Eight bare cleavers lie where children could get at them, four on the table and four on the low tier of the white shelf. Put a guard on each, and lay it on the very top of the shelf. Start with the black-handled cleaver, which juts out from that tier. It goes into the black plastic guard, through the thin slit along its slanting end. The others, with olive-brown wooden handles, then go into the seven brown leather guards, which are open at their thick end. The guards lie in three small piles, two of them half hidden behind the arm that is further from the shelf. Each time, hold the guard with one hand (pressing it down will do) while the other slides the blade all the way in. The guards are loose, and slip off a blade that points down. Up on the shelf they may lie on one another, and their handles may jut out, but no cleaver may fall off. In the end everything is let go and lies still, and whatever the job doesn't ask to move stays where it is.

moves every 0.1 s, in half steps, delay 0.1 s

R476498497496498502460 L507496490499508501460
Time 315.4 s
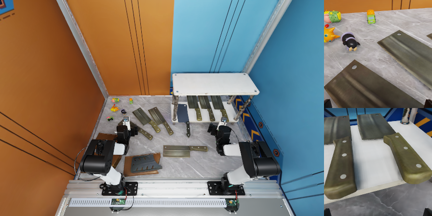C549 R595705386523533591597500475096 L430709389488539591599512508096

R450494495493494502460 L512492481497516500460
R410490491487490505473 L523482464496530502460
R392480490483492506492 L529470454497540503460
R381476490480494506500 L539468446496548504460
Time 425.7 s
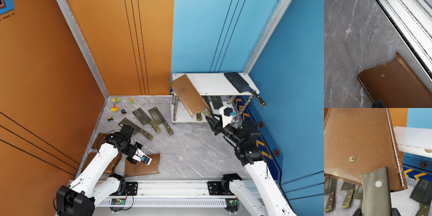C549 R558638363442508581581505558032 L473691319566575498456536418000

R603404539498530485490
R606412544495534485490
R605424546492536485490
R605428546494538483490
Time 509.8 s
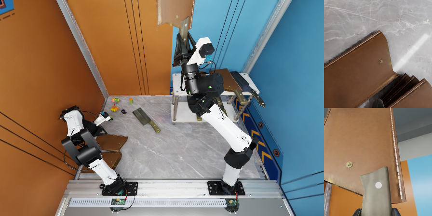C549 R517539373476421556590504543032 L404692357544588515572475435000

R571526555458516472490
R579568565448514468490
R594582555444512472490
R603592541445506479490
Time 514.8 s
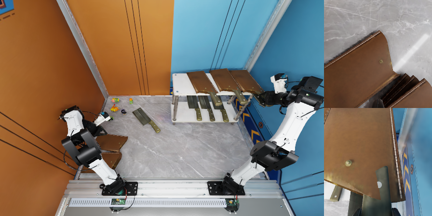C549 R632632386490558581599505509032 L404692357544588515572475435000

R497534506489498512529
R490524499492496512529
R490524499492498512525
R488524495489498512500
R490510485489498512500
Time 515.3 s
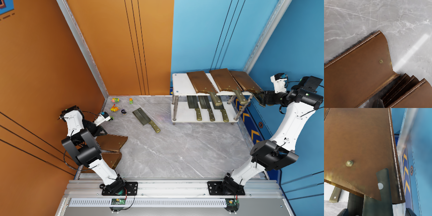C549 R632632387490557581599504510059 L404692357544588515572475435000

R489498476489498512500
R490482461489498512500
R488476448488496513500
R489486435485498516500
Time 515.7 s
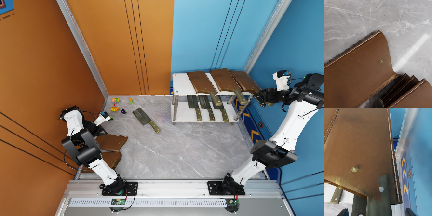C549 R632624385491555583600502510059 L404692357544588515572475435000

R485500431484496518500
R465524438481496521500
R454530449485494519500
R442534457489496517500
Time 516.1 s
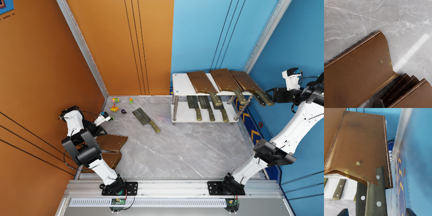C549 R632621378490556582599505509059 L404692357544588515572475435000

R435514459500496511500
R425498463510498504500
R421492470517500502500
R413500476520500502500
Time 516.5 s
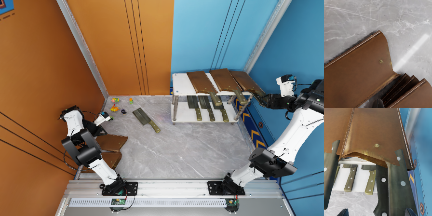C549 R621623372488554583599506510059 L404692357544588515572475435000

R414504480520504502500
R407510482521506501500
R403514484521510501500
R402524485520512499500
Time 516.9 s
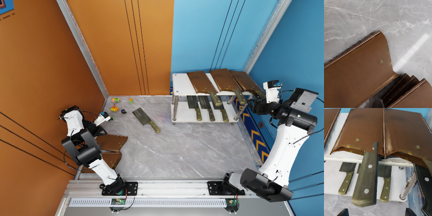C549 R602625368485543589599503515059 L404692357544588515572475435000

R406528486518514501500
R419536493513516501500
R431544498509518503500
R438556502503518503500
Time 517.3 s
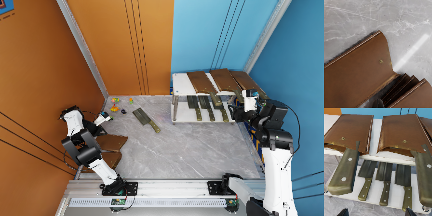C549 R579628364479533592598499522059 L404692357544588515572475435000

R438564502500518500500
R434578507496516499500
R427584508494514497500
R427588514494512497500
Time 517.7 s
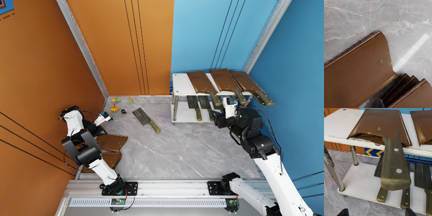C549 R561639363474533591596499528059 L404692357544588515572475435000

R426588518494510497500
R423590527493508496500
R416590531491504497500
R415590536491500497500
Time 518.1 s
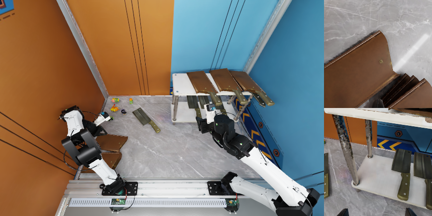C549 R543654366470538588595499533059 L404692357544588515572475435000

R412592539491496497500
R411588540494494497500
R407586542494492497500
R404592542493490496500
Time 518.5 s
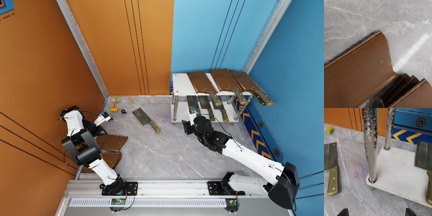C549 R526669372465543583592499539059 L404692357544588515572475435000

R404592542491488497500
R398590542491484497500
R394580544492482500500
R388570547493480502500
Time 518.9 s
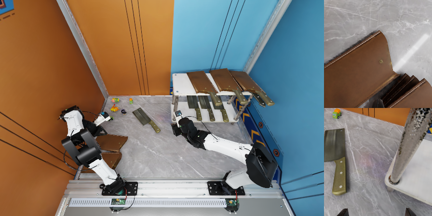C549 R510687378461550577589498546059 L404692357544588515572475435000

R387568545494480500500
R388576544494480497500
R391584541491478495500
R402584538491480492500
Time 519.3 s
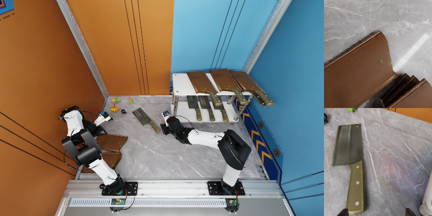C549 R492699386452552571584502555059 L404692357544588515572475435000

R412578533491480492500
R434564524493484490500
R451554515493486490500
R476540505494492492500
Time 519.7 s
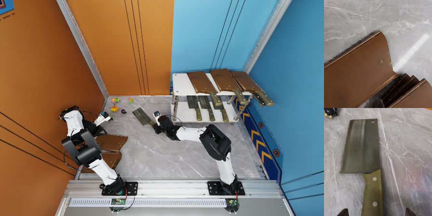C549 R479708391447554566579503561059 L404692357544588515572475435000

R490532499495496490500
R501528496495498490500
R503528497495498490500
R504528498495498490500
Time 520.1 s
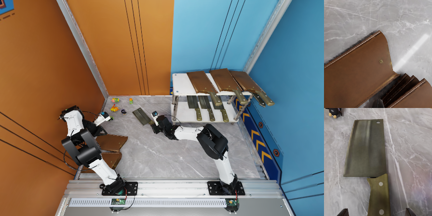C549 R477709392446553565578503563059 L404692357544588515572475435000

R504528498495498490500
R504528498495500490500
R504528498495500490500
R506528500495500490500
R507528498495500490500
R504528498495500490500
R506528500495500490500
R507528498495500490500
R507528498495500490500
R507528498495500490500
R507528498494500489500
R507528498494500489500
R507528498495500490500
R507526498495500490500
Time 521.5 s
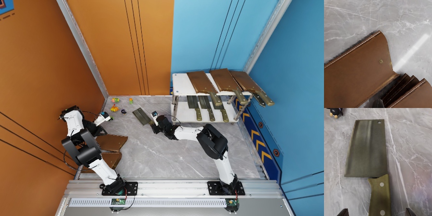C549 R477709392446553565578503563059 L404692357544588515572475435000

R507526498495500490500
R507526498495500490500
R508526497495500490500
R507526498495500490500
R506524497494500492500
R506520497494500492500
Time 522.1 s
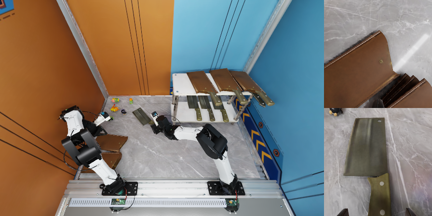C549 R477710392446554564577502563059 L404692357544588515572475435000

R506516497496500493500
R506516497496500493500
R506516497496500493500
R506516497496500493500
R500534506497500494500 L500524511503500503500
R493552513496500496500 L502546524507500504500
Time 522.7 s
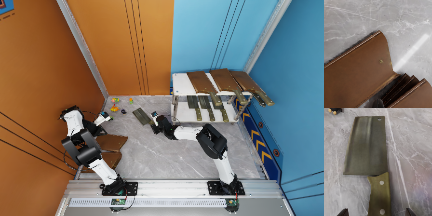C549 R477710392446555564577502563059 L404692357544588515572476435000

R492564517496502496500 L518582519501500499500
R494566516 L529606513496500493500
R493548513 L536610509493500490500
R495532514 L531610507493498490500
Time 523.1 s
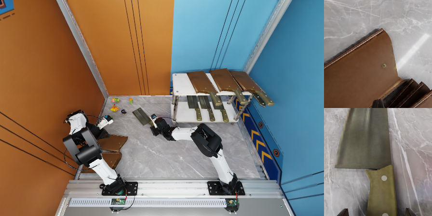C549 R476721393448558562577501563059 L408705357546588512571471436000

R495514512 L523590508496498493500
R497506509 L517572505497498494500
R500506506 L512552508
R502506504 L510540507
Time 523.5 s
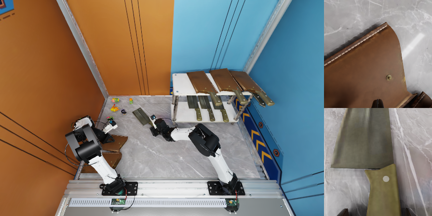C549 R475722394447557563577502563059 L410717356548587509571467438000

R502508504 L512532505
R501508501 L513526501498500496500
R501506501 L513532495494502497500
R503506503 L508538491492504500500
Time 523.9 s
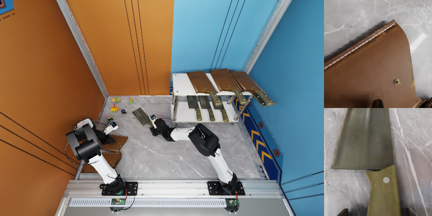C549 R475722394447557563577502563059 L410720356548587509571468438000

R503506503 L505544486489504503500
R503506503 L502548483487506505500
R501506501 L502548483487506505500
R503506503 L502546483487506505500
R504506501 L502546483489506506500
R504508501 L502544483489506506500
R503508500 L502544483489506506500
R504506501 L502544483487506505500
R504506501 L504544484489506503500
R504506501 L504544484490506505500
R504508501 L504544484489506506500
R503506500 L502544483489506506500
R503506500 L502544483487506505500
R503506500 L504544484489506503500
R503506500 L504544484489506503500
R504506501 L502544483489506506500
R504506501 L502544483489506506500
R503506500 L502544483489506506500
R504504501 L504544484489506503500
R504504501 L504544484489506503500
R503506500 L504544484489506506500
R503504500 L502544483489506506500
R503504500 L502544483489506506500
R503504500 L504544484489506503500
R503506500 L504544484490506505500
R504506501 L504544484487506505500
R503504500 L502544483489506506500
R503504500499500499460 L502544483489506506500
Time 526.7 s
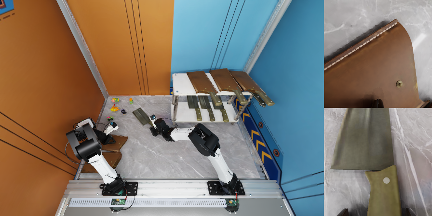C549 R474723394447556563577502563059 L410721356548587509571467438000

R503504500499500499460 L504544484490506505500
R503506500499500499460 L504544484490506505500
R501506499499500499465 L504544484490506505500
R500506497499500499465 L502544483489506506500
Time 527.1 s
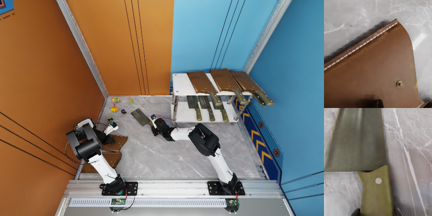C549 R475723394447556563577502563035 L410721356548587509571467438000

R500506497499500499465 L502544483489506506500
R500506497 L502544483489506506500
R501504499 L504544484489506503500
R501506499 L504544484489506503500
R501504499 L504544484489506506500
R501490499503500500490 L502544483489506506500
R501474499507500504490 L502544483489506506500
R501454499512500508490 L504544484489506503500
R501432499517500511490 L504544484489506503500
R503422500519500512490 L504544484489506506500
R503410503520500513490 L502544483489506506500
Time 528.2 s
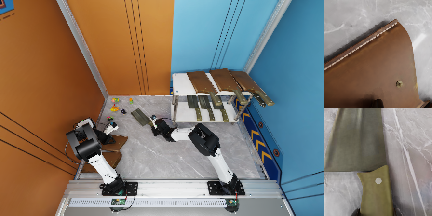C549 R475722394446556564577502564035 L410721356548587509571467438000

R500412508520502513490 L502544483489506506500
R496412510519502515490 L504544484489506503500
R493412513519502515490 L504544484490506505500
R493412513518502516490 L504544484489506506500
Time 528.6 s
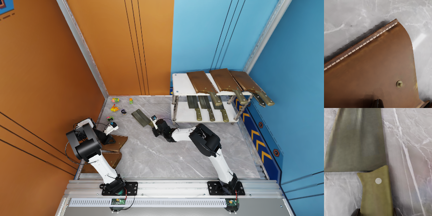C549 R476722393446556563577500564035 L410721356548587509571467438000

R493412513518504516490 L502544483489506506500
R493412513518504516490 L502544483489506506500
R493412513518504516490 L504544484490506505500
R493412513518504516490 L504544484489506503500
R493412513518504516490 L504544484487506505500
R492414514518502516490 L502544483489506506500
R486416515518502516490 L502544483489506506500
R485432513515500516490 L504544484490506505500
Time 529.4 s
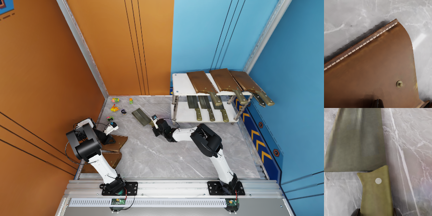C549 R477718393446553566577500563035 L410721356548587509571467438000

R488452510510500512490 L504544484490506505500
R490466507509500508490 L504544484487506505500
R492468506509500508490 L502544483489506506500
R492468506509500508490 L502544483489506506500
